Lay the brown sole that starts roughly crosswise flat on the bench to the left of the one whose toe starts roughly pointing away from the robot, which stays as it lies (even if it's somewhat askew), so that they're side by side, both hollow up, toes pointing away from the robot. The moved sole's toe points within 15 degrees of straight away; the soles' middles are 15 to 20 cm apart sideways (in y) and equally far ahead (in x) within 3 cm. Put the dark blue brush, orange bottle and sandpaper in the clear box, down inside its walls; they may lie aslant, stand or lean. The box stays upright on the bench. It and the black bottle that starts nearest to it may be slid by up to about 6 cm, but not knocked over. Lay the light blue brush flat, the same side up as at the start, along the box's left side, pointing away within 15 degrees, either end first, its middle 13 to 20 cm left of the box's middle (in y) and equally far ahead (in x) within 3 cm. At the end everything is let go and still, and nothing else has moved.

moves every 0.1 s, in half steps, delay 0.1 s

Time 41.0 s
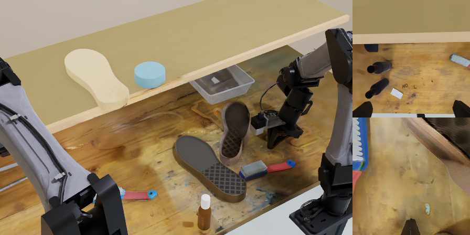C539 R564711471464592483459501591000 L414637387476590537585501552092

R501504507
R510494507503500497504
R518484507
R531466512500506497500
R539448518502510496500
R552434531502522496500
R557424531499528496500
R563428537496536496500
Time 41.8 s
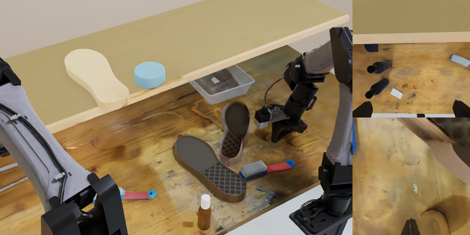C539 R569708478463592489467498594000 L414637387476590537585501552092

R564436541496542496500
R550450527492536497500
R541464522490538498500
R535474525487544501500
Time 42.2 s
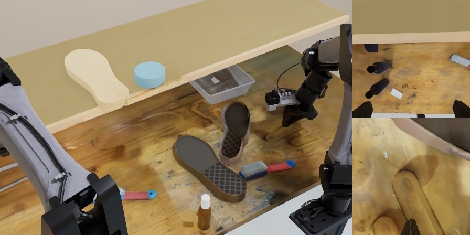C539 R577702486463593499482494598000 L414637387476590537585501552092

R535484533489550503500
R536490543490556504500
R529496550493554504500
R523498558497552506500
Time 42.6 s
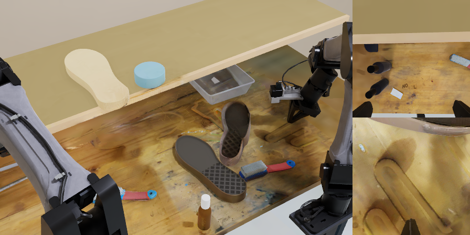C539 R581703492463593503504498600000 L414637387476590537585501552092

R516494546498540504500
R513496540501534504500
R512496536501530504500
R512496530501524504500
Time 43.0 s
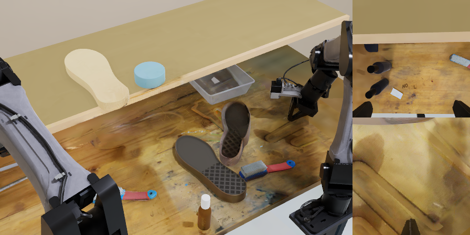C539 R583706498464593509521498598000 L414637387476590537585501552092

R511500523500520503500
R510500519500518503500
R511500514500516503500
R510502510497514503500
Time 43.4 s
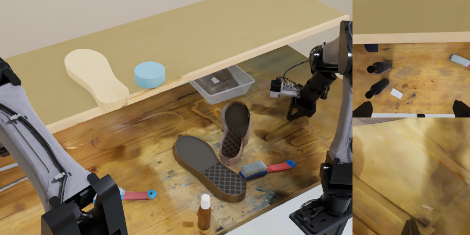C539 R584709502464593513529497596000 L414637387476590537585501552092

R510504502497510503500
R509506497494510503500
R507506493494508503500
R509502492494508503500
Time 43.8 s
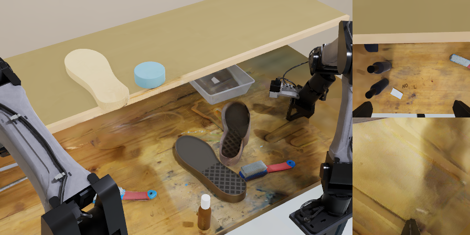C539 R584711503465592514530497595000 L414637387476590537585501552092

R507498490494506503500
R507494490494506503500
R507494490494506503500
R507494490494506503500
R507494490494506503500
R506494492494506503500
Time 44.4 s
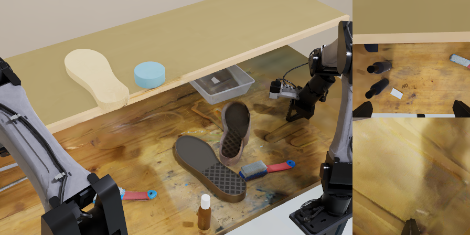C539 R584711503465592514531497595000 L414637387476590537585501552092

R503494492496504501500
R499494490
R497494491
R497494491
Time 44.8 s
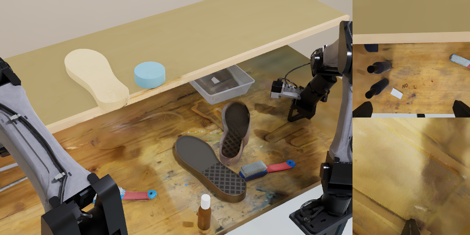C539 R585711503465592515533498594000 L414637387476590537585501552092

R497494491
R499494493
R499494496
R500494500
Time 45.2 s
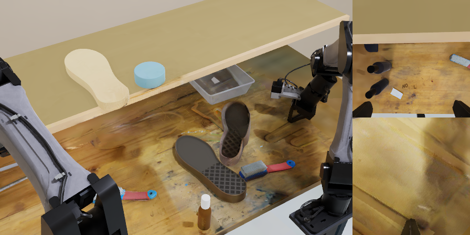C539 R585711501464593513534500594000 L414637387476590537585501552092

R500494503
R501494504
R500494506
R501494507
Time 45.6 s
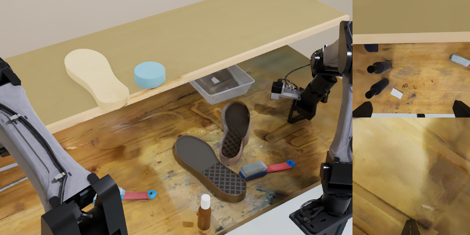C539 R585711501464593512534501594000 L414637387476590537585501552092

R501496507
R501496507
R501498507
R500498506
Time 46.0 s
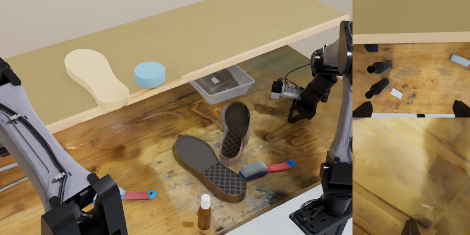C539 R585711501464593512534501594000 L414637387476590537585501552092

R500500506
R486472503504494510540
R470446498505488517540
R447424476508480528540
R430412456512472536535
R426430435511468537526
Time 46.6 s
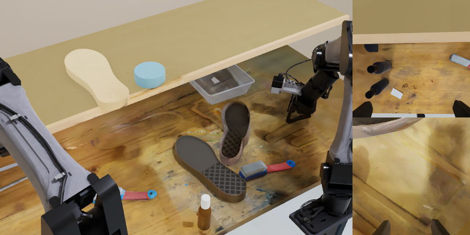C539 R581701500456588515529498596065 L414637387476590537585501552092

R425458414505466537509
R427482407499466534500
R431490405498468532500
R435488410499468531500
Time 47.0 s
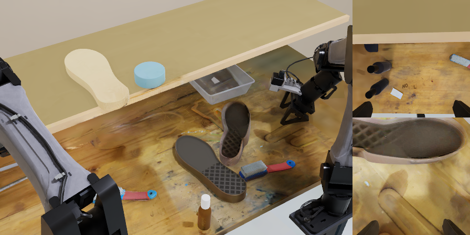C539 R573696489443582512518498598074 L414637387476590537585501552092

R437486408499470531500
R452490433499476525500
R455490430498476524500
R455490424497476525500
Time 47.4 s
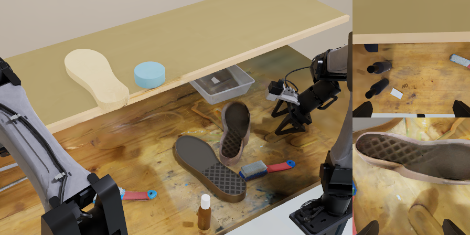C539 R566695478434575506506498600074 L414637387476590537585501552092

R448490406497472528500
R456490423495478524500
R463488424494478525500
R469488424494480525500
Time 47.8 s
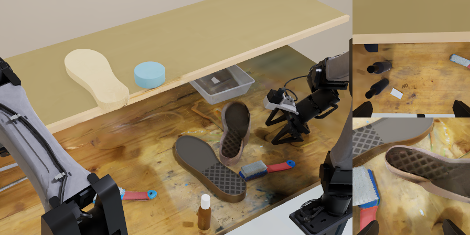C539 R560694467427568498495497600074 L414637387476590537585501552092

R471490417494480525500
R473488423492480524500
R477488442494484520500
R481490449493486518500
